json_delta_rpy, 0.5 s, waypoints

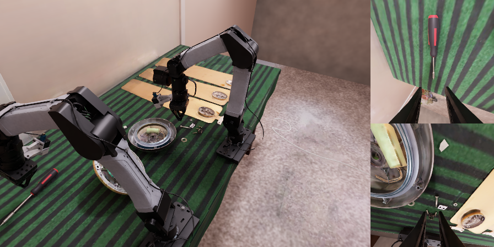R 242 -191 71, -3 -1 -100, 37 -93 -1, 25. L 418 386 123, 27 10 -96, -94 -18 -29, 45. Camera -240 488 700, 43 -65 -63, -83 -56 0

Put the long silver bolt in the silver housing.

{"right": {"position": {"x": -12.0, "y": -17.7, "z": -26.6}, "rotation": {"roll": 0.1, "pitch": -1.2, "yaw": -0.2}, "grip": 0.25}, "left": {"position": {"x": -0.2, "y": -0.2, "z": -0.3}}}
